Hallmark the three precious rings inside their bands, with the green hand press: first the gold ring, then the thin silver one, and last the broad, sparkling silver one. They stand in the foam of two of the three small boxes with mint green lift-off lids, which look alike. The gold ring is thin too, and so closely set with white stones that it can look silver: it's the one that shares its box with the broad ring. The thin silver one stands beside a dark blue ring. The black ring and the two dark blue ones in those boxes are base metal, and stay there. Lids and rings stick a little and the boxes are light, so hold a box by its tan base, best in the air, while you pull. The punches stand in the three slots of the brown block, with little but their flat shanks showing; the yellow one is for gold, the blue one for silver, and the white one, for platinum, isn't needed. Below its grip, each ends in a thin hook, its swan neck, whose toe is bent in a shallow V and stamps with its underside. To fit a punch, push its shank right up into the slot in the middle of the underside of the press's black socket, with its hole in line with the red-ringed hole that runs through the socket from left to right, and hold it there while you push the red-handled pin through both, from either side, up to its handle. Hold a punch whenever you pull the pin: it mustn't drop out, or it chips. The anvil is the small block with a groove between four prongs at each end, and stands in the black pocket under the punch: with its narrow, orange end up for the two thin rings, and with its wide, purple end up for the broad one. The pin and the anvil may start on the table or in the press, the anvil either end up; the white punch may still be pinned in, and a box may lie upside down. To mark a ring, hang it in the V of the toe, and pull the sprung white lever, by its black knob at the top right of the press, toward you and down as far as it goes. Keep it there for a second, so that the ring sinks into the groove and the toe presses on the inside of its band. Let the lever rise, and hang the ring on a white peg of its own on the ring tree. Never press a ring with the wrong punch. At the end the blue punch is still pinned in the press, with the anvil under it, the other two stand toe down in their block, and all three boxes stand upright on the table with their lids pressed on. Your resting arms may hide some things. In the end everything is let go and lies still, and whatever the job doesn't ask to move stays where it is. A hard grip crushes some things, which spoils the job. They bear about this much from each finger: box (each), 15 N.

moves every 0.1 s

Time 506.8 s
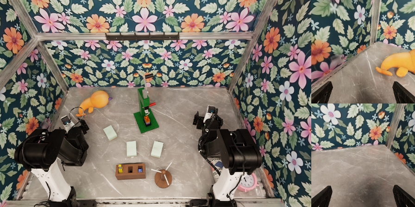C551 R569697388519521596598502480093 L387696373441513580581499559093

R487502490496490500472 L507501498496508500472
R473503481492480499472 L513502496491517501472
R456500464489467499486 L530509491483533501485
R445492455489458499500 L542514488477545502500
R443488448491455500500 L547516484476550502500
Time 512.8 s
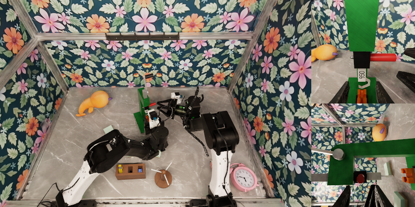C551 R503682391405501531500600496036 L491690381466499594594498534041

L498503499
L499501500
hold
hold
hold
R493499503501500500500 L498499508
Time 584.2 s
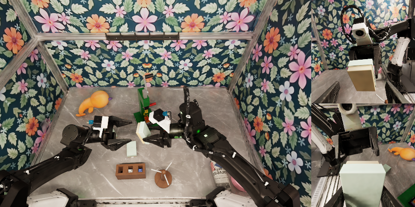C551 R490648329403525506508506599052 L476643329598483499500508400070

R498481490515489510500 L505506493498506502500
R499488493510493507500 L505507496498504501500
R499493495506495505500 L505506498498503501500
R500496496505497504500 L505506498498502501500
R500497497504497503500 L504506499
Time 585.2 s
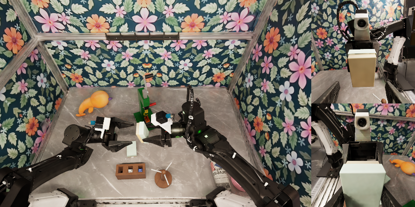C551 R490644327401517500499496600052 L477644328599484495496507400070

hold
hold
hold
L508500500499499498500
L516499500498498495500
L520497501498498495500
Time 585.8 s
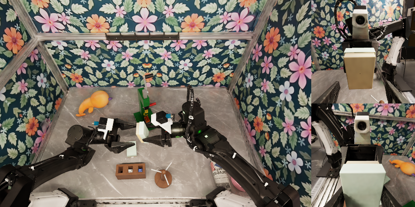C551 R490644326401517500499495600052 L481646327598483493494504400070

L519494503500496496500
L510490505501495496500
L505489506503496497500
L501491507503496497500
L500493506502497498500
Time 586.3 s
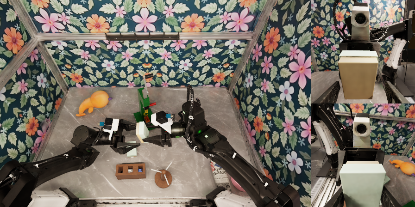C551 R490644326401517500499495600052 L484646326598482494495503400070

L500493505502497498500
L499493504503497498500
L499494504502497498500
L499495502
L499496501
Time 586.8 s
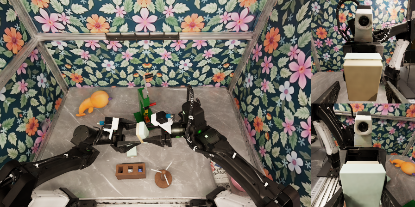C551 R490644326402517500499496600052 L485645328598481497497503400070

L499497500
L499498499
L499498499
L499498499
L499498499
L500498498
L500499498
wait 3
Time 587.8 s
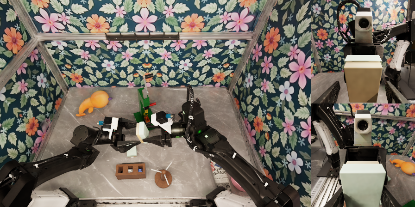C551 R490644326402517500499496600052 L484644328598480497498504400070

L500500500500501500495
L500501500500501500495
L500501500500501500495
L500502500500501501495
L501502500499501501495
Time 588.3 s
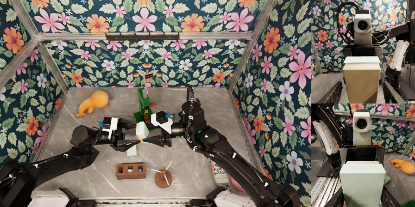C551 R490644326402517500499496600052 L484643327598479497498506400063

L501503500499501501495
L501503500499501501495
L501503500499501501495
L501503500499501501495
L501502501499500501495
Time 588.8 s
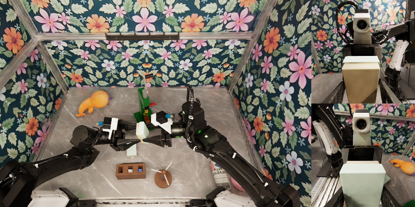C551 R490644326402517500499496600052 L484644327598479496497506400053

L500501501499500501495
L500501501499500501495
L500501500500500500495
L500500500500500500495
hold
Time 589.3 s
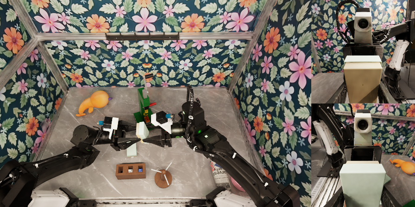C551 R490644326402517500499496600052 L485644328598480496497505400046

hold
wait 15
L500500499500500500495
L500500500500500500495
L500500500500500500495
L500500500500500500508
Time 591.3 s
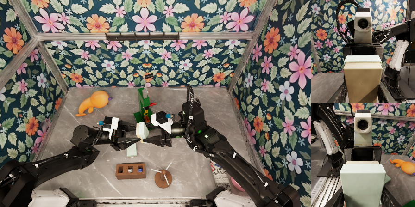C551 R490644326402517500499496600052 L485644328598480496497505400045

hold
R506499500
R513498500
R517498500
R519498498
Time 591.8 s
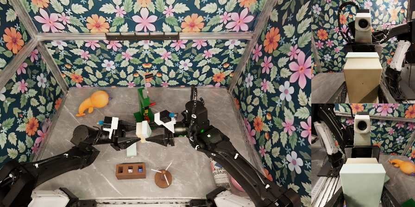C551 R493643327401516501500495600052 L485644328598480497498505400046

R516503497500499500500
R513508496500498500500
R513521493499496500500
R514533490499495500500
R515542491496496499500
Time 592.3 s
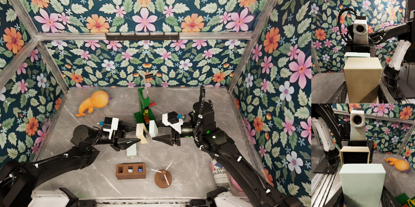C551 R499648329401516504503492600052 L485644327598480495496505400046

R513541493495497499500
R508526493496497500500
R504515492498496500500
R501508491498496501500
R500507491498496500500
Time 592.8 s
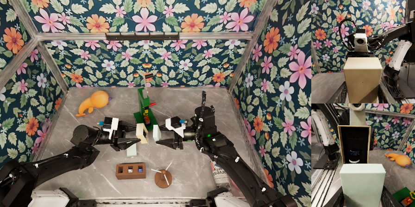C551 R502654329401517504503493600052 L485644327598480495496505400046

R500508491497496500500
R501509491496497500500
R501509492496497500500
R501507494496498500500
R500502497
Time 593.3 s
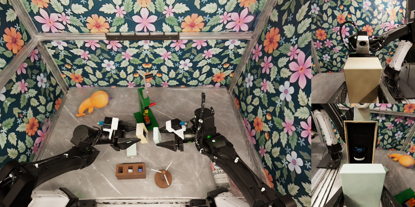C551 R502656328401516501500494600052 L485644327598480496497505400046

R500501498
hold
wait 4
R500494498498495495500
R500488496496490491500
R501476495496484488500
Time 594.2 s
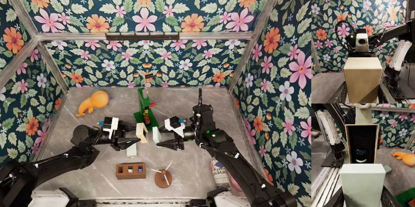C551 R502652328402521496495497600052 L485644327598480496497505400046

R502473492496481486500
R502478492495483488500
R501482493495485490500
R498487495496489493500
R495489498498492495500
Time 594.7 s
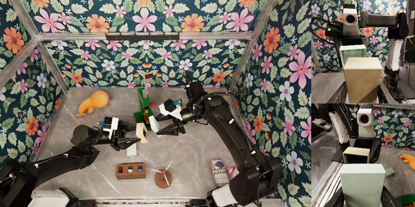C551 R501642331407531481479499598052 L485644327598480496497505400046

R493496495498495496500
R489499493499495497500
R491502495499497497500
R494501499
R497501502
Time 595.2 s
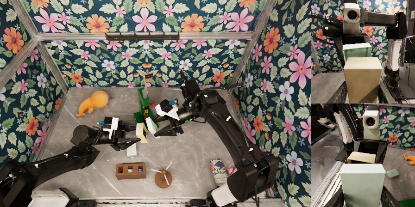C551 R498640329409533476474501597052 L485644327598480496497505400046

R498500503
R498500503
R498500503
R498500502
R498501501
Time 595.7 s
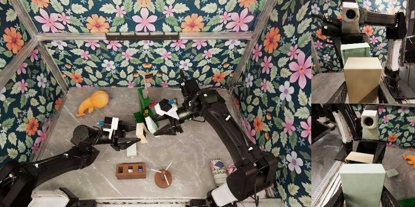C551 R498640330409534476474500597052 L485644327598480496497505400046

hold
hold
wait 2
R495500500
R491500500499500501500
R487501501
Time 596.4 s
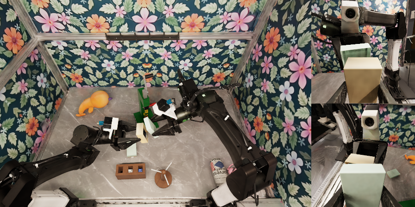C551 R496640329409534475474502596052 L485644327598480496497505400046

R486502502
R491506499
R497510495
R502510492
R504507489503501502500
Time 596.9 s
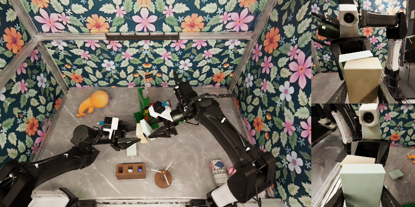C551 R493643328409534474474504596052 L485644327598480496497505400046

R503505489504500502500
R503507490
R501507493502501502500
R501507493501503502500
R499507493501506504500
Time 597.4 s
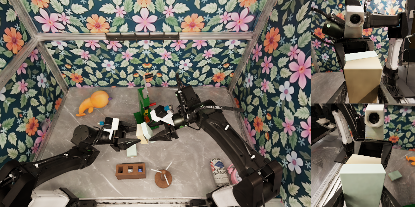C551 R494644326408531477476501597052 L485645327598481494495504400046

R498506494501508505500 L499498502
R496506496501511507500 L499498502
R494506499501513508500 L499497505500497498500
R492505500502514509500 L498497506500496498500
R492504501502514509500 L498496506500496498500
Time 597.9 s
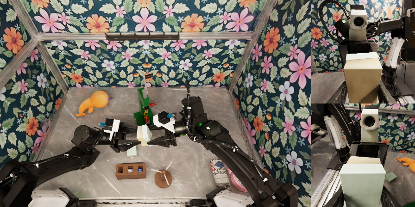C551 R493645324403523489488498599052 L485645325598482492493505400046

R492503502501512508500 L498495506500496498500
R493503502501510507500 L499496506499496498500
R493502504500506504500 L499497505499497499500
R494501503499503502500 L499498502
R495501502
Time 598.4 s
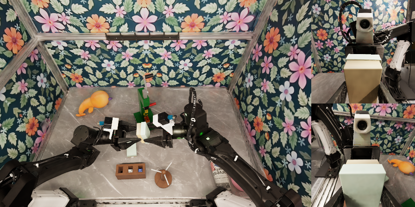C551 R491644326401516503502495600052 L485644328598480497498505400046

R495499501 L500500497
R497499499 L500501496
R498500498 L500501495
R499500497 L501501494501503501500
R499500497 L501501494501503501500
R499500497 L501501494501503501500
R499500497 L501501495501503501500
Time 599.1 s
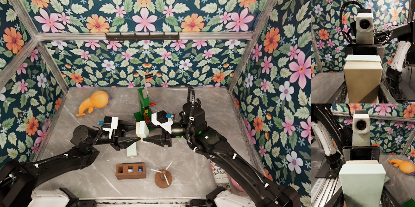C551 R490644327401516502502496600052 L484644328598479498499504400046

R499500497 L501502495501503501500
R500500498 L501502496
L501502496
L501501497
L501501498
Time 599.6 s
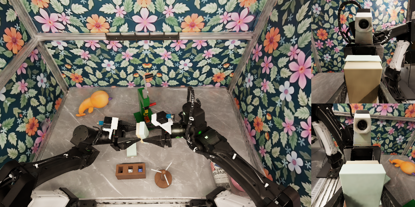C551 R490644326401517501500496600052 L484644328598480497498504400046

hold
hold
R496500501
R492500501
R491501502500500500500
R491501502
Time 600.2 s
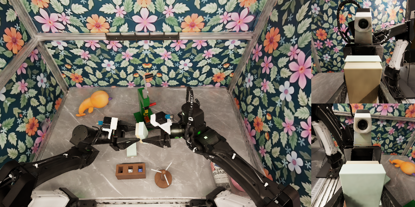C551 R489645326401517501500496600052 L484644328598480496497505400046

R493500502
R494500501 L502500500
R498499501 L503500500
R502499501 L503500500
R502499501 L503500500
L503500500
L503500500
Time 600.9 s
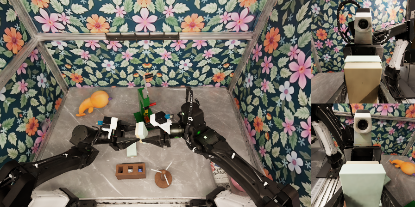C551 R489645326401516501500496600052 L484644328598480496497505400046

L502500500
hold
hold
hold
hold
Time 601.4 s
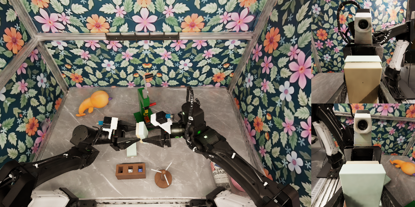C551 R489645326401516500499496600052 L484644328598480496497505400046

L501501500500500500521
L501501500500500500521
L499501502499499500513
R499499498 L498501504
R499498498 L498501504
R499498498 L498501504
R499498498 L489503503
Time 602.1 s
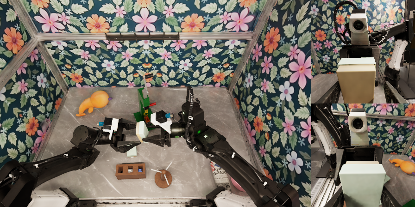C551 R489645327401517501501497600052 L485644327598480495496506400066

R499498498 L480504502
R508516506501503492500 L474505501
R520533516501509484500 L472508495498502501500
R526556523501513471500 L481506490499504501500
R530574528501515462500 L489504488499505502500
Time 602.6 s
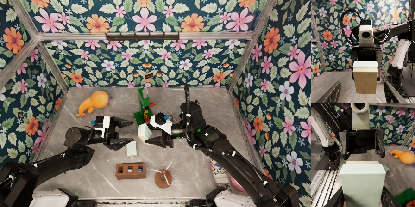C551 R492653329405531505505497600052 L477644330598478499501506400066

R525582526501511455500 L495504488499505502500
R524586523501507451500 L496504490499504502500
R523582519502502449500 L496505492498503502500
R523578516503498449500 L496506493498503502500
R527573516503496449500 L497505494498502501500
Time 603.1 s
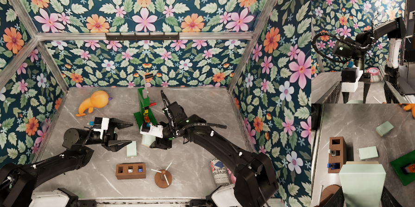C551 R495682337437578507506496600052 L476644328598479496498506400066

R531569517503495449500 L498504496
R531565520502494450500 L499502498
R529561521502494452500
R521557522502494460500
R516554519501494467500
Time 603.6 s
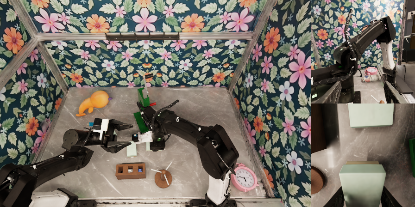C551 R498707344486599503495496600052 L476645327598480495496505400066

R516543512501495477500
R516534506500497485500
R518523500500498490500
R517520497499499492500
R516516495498499493500
